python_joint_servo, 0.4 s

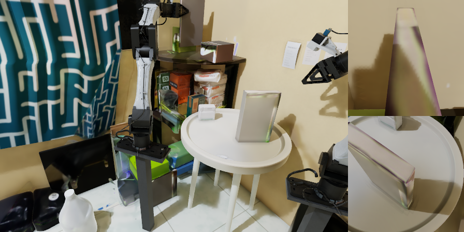R joints -7 63 78 -83 -43 -59, 210 -219 784, 35 65 -68, 87 -49 -2, 61. L joints 18 123 146 -30 55 5, 549 340 970, 79 -61 -6, -61 -79 0, 18. Camera -563 -47 987, 82 33 -47, 38 -93 1
right.servo_j([-0.125, 1.104, 1.356, -1.448, -0.754, -1.029])
right.gripper.move(0.061)
left.servo_j([0.312, 2.142, 2.553, -0.521, 0.968, 0.084])
left.gripper.move(0.018)

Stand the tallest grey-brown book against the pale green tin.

left.servo_j([0.315, 2.119, 2.472, -0.442, 0.977, 0.079])
left.gripper.move(0.000)
